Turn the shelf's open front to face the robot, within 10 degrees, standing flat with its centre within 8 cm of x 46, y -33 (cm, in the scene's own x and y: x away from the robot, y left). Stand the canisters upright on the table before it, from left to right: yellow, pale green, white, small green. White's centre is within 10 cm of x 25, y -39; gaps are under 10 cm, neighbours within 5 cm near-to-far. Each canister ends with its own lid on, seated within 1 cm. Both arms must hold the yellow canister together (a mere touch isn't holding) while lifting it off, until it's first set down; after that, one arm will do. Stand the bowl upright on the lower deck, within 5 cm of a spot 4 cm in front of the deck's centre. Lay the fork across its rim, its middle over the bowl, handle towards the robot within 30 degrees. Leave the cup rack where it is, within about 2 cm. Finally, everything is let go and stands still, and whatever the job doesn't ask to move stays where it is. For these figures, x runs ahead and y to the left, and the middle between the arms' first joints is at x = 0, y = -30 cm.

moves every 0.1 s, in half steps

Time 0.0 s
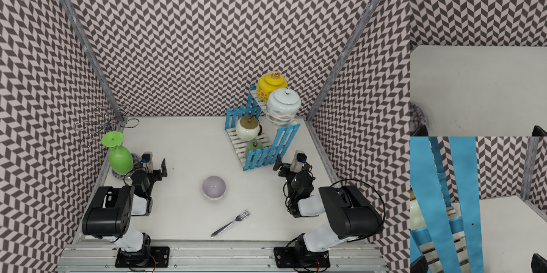C550 R597689380515507599599503485095 L441697381502519598600498498094

R501518487486508498460 L508534481480498502460
R502538475472516495460 L516568461461494506460
R472500463476514495460 L561558436455504510465
R446464457483510493473 L593538419457512515484
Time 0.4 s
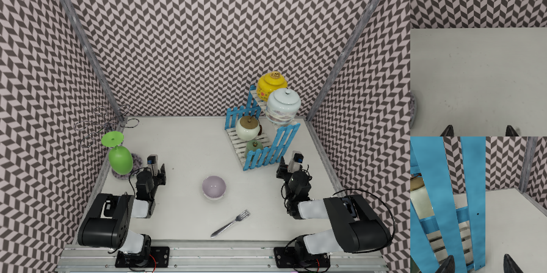C550 R595690378518514598598501482045 L446703377504531595600499496048

R421436466489506495483 L616516407458522518492
R415426481490506498500 L617516399455524521500
R406438507484504498500 L615516398447530524500
R402450523479502498500 L614504400446534528500
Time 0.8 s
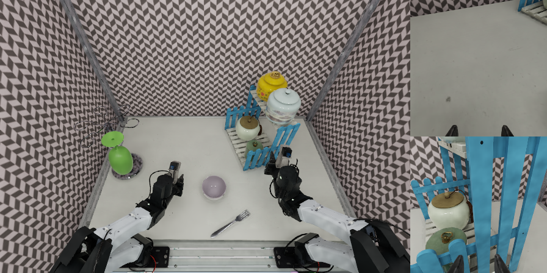C550 R576674375512513599599501488029 L471700362522545586596504474040

R401470546475500498500 L611492398444538531500
R398486564472496499500 L608488393444544536500
R405504580468494498500 L609480396446544538500
R409510586470492499500 L611478398447544541500
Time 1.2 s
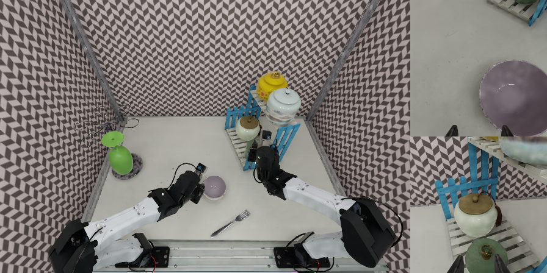C550 R557668388507525596600500492029 L498692347537569562582507444040

R411512591470488499500 L614484417455540536500
R408516592470482499500 L613492434465536529500
R405512606473472498500 L573516463476522521500
R404510619475466498500 L544530483487512512500
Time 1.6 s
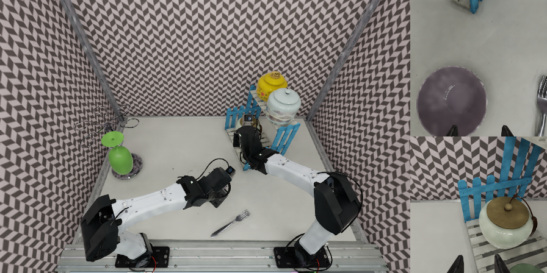C550 R543669403501536593600499500029 L517690339537582544569507428040

R430506636486456498500 L513522495493504506500
R454504645492448499500 L507508499
R482512635496454498500 L504498500
R493514624501460498500 L504496502
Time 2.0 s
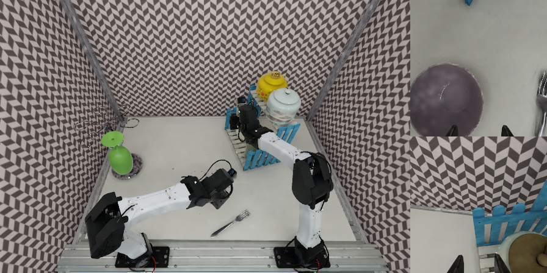C550 R538670430483540590598501518029 L517693338535584541568507427040

R489520584503474499500 L504496502
R487522557503484499500 L504496502
R482514527501490498500 L504496502
R485498516503492499500 L504496502
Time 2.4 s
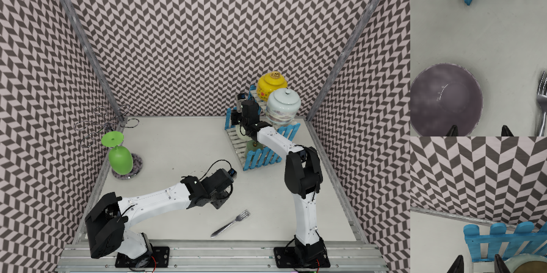C550 R538674439478541589597501524029 L517693338535584541568507427040

R490490509504494500500 L504496502
R491490507 L504496502
R491490507 L504496502
R493490508 L504496502
R495490507 L504494502
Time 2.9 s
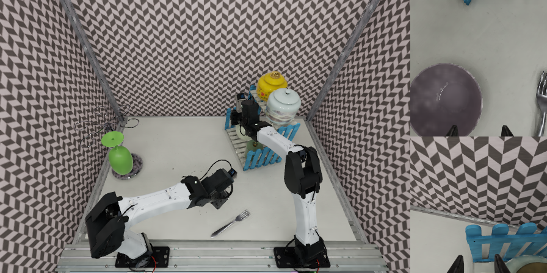C550 R538674439477541588597501525029 L518693338536584541568507427040

R495490507 L504494502
R493490506
R493490508
R493490508
R495490507
R495490507
R495490507
R495490507
R495490507
R495490507 L513508510504500495500
R495490507 L527516519506500490500
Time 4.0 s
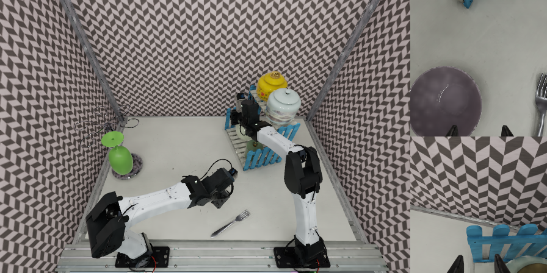C550 R537674439476541588597500526029 L519693338537583542568506427040

R495492507 L528544527506500491500
R498496506 L522566526
R498500504 L509570521502500501500
L501562518499500502500
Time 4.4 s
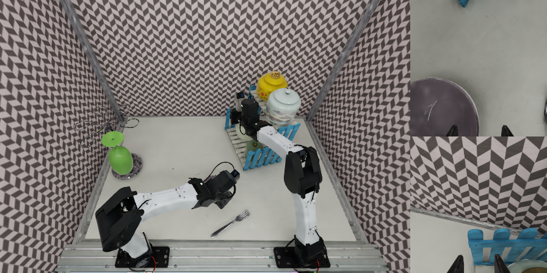C550 R537673440476540589596500526029 L522702341537583542568507427040

L502548516
L499544513500498500500
L494538509
L491534505498498504500
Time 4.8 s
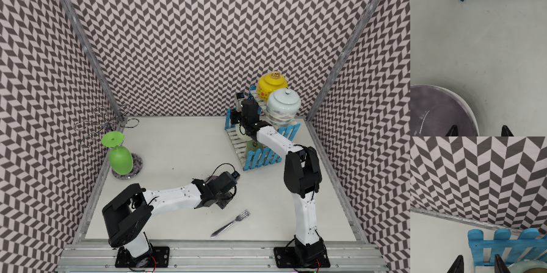C550 R537673440476539589596500526029 L523706343537583542568507427040

L486532503
L484534502498498504500
L482534501498498506500
L491522501498500504500
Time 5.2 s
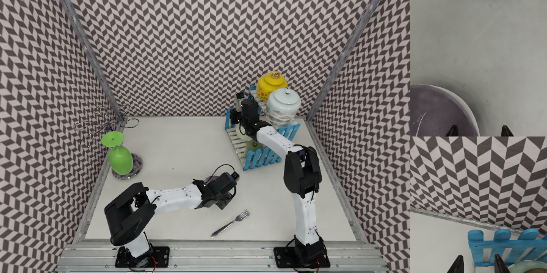C550 R537673440476539589596500526029 L523709343535584541568507427040

L498508499500502500500
L500504500
L500504500
L499504502
L497504501
L499504502
L499504502
L497504501
L497504501
L497504501
L497504501
L497504501
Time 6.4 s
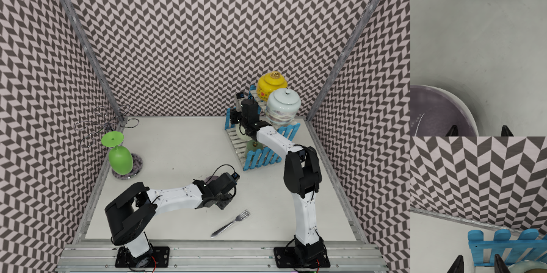C550 R537673440475539589596500526029 L523709343536584541568507427040

L497506501
L496506500
L494506500
L494508500
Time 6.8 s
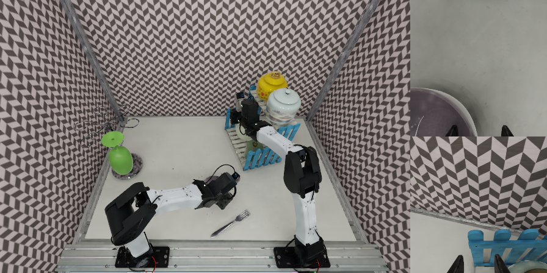C550 R537673440475539589596500526029 L524709343537583541568507427040

L494508500
L496504498500500500491
L498500499500500500491
L498500499500500500482
L498500499499500502482
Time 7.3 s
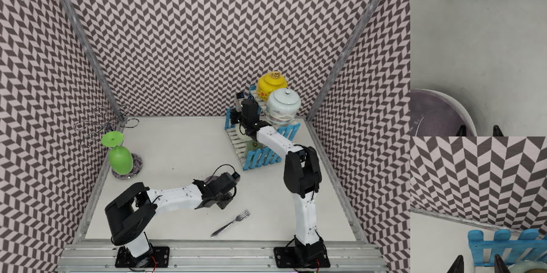C550 R537673440475539589596500526029 L524709343537583541568506427025

L498500499500500500483
L498502499499500502487
L498502499499500502490
L496502498499500502492
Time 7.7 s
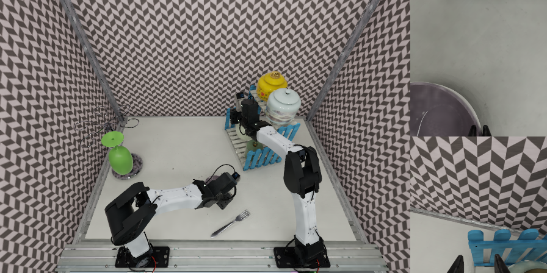C550 R537673440475539589596500526029 L524709343537583541568506427007

L496502498499500502495
L496502498499500502495
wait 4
L496486498499502502493
L496474498499504502493
L489446517501504498493
L483420536505502493493
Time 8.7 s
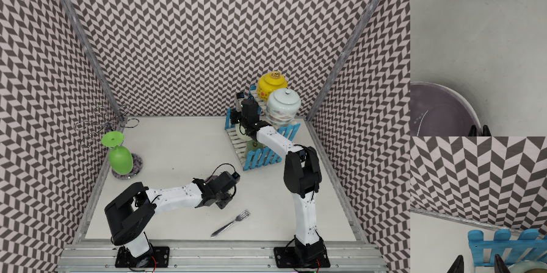C550 R537673440475539589596500526029 L522708344536585540566507426007

L460416572508500490493
L443424591512500487493
L424450603507500492493
L418466601506500496493
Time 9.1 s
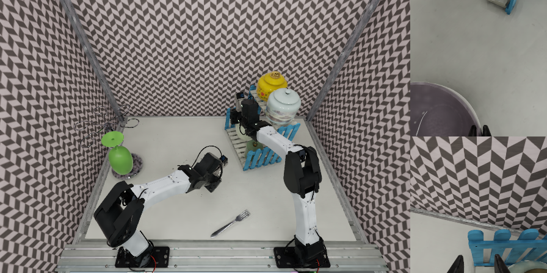C550 R537673440475539589596500526029 L510701360535583544571507430007

L419470599506502496493
L423470598506502496493
L423476600506502496493
L423484600503502497493
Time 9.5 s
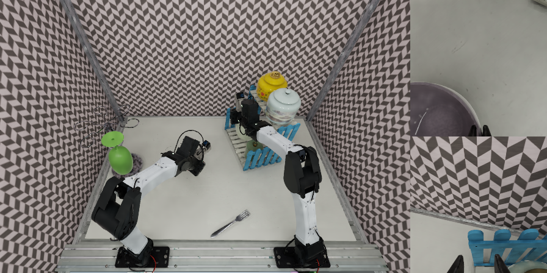C550 R537673440475539589596500526029 L493698377533582547575507435007

L422486602503500497493
L422482607506498496493
L435498597506498496493
L444518585506498496493
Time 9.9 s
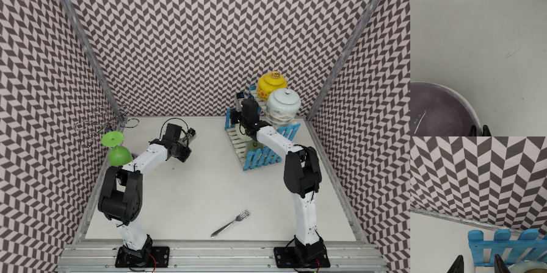C550 R537673440475539589596500526029 L478699393530582550579508440007

L469536554
L487538538504502495493
L504524523506504496493
L508522512503504497493
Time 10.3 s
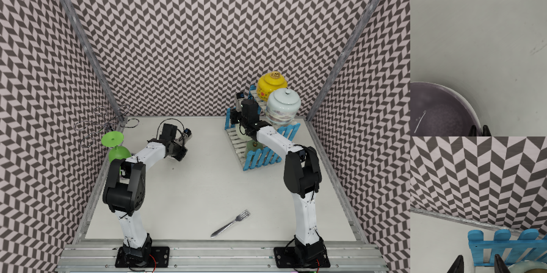C550 R537673440475539589596500526029 L474706398529582549580507440007

L506520502501502498493
L503522497496502498493
L504518495
L503514497
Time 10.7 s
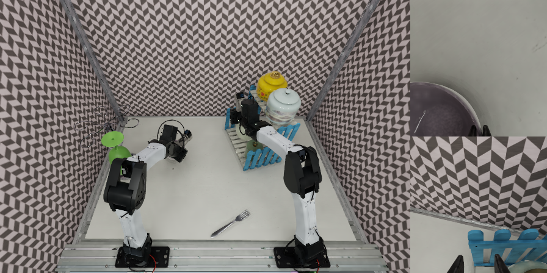C550 R537673440475539589596500526029 L473708397529583548580507440007

L503512497
L504508500
L504506502
L506504502
L506504502
L506504502
L506504502
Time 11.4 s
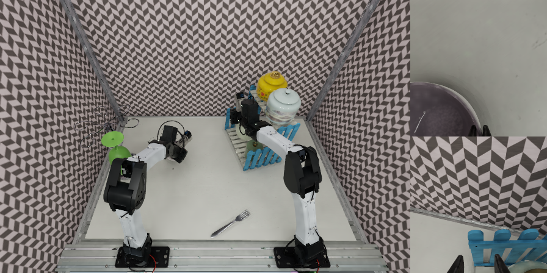C550 R537673440475539589596500526029 L473709396528584547580507440007

L506504502
L506504502
L504502502
hold
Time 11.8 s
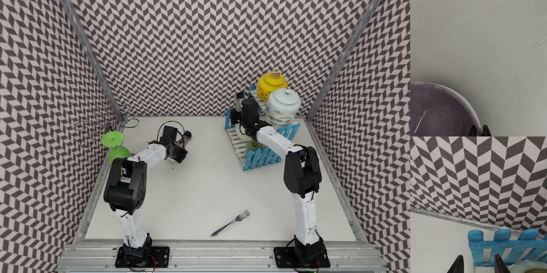C550 R537673440475539589596500526029 L474709397529583547579506440007

hold
hold
L502502501498500499533
L501502503498500499533
L499502502498500499523
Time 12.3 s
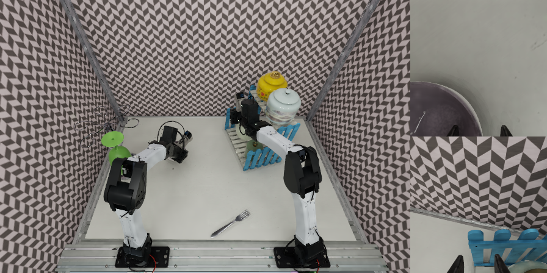C550 R537673440475539589596500527029 L474709397530583547579506439038

hold
hold
hold
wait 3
L502496501
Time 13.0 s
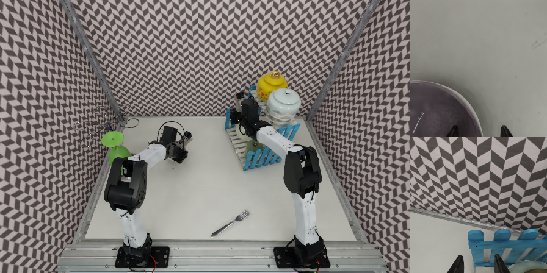C550 R537673440475539589596500527029 L474710397530583547579505439038

L502494501
L502494501
L502494501
L502496501
L502496501
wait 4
R495508511496500498500 L496492488496500500521
R491514522494500498500 L492486477493500501521
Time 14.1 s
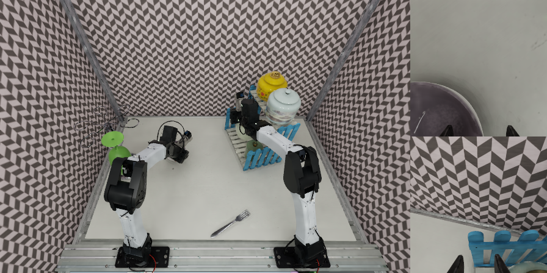C550 R536672441475539589596500527029 L474710396530584546579505439054

R483524543 L489466469493500501511
R478540554496500500500 L485446468
R482554549 L483404467501502498500
R488562536496500498500 L485372468506502496500
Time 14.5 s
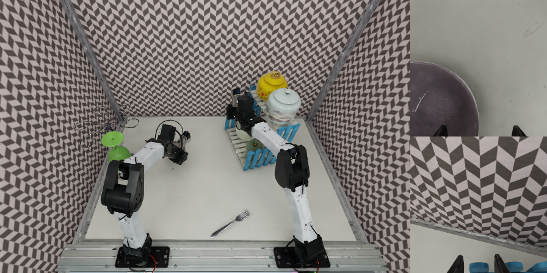C550 R533674449475537589596501527029 L472707392529586542579503439059

R492554519 L491348475513502490500
R494540509496500498500 L497342475516504487500
R498516506 L501348477515504484500
R498502506 L504354480515504484500
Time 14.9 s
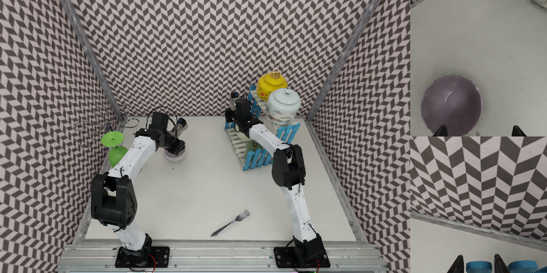C550 R533682451476541588596500527029 L471683392534580549579504439059

R500498504 L505358478514504482500
R498500504 L503358476514504482500
R498504504 L503354476514504482500
R498504504 L503352476514504482500
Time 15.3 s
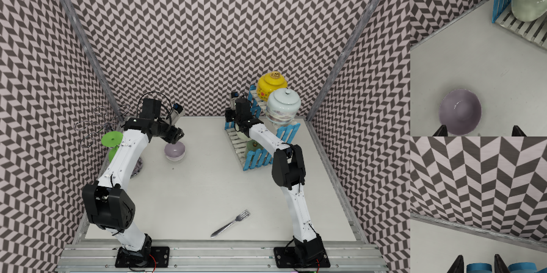C550 R533681451476540588596500527029 L472657392542571556578504437059

R500504504 L503360477516504483500
R500504504 L502374479513502484500
R498506504 L500408485510502487500
R499506502 L500432494508500490500
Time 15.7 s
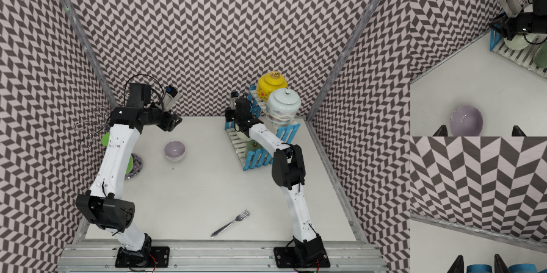C550 R532681451476540588596500527029 L472635391548560564577506436059

R499506502 L499474497500500494500
R499506502 L500500500495498496500
R499506502 L498510499494498498500
R499504502 L498504499
